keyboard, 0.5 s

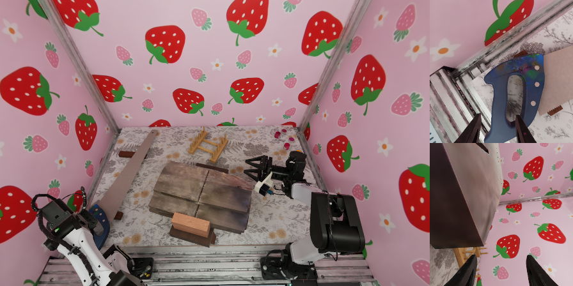R 135 660 446, -97 3 25, 1 -99 15, 58. L -496 746 234, -44 85 29, 58 3 81, 39. Camera 871, 0 75 66, 100 0 0

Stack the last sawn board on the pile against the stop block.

R> a30 w37 k26 q2 l1 x5
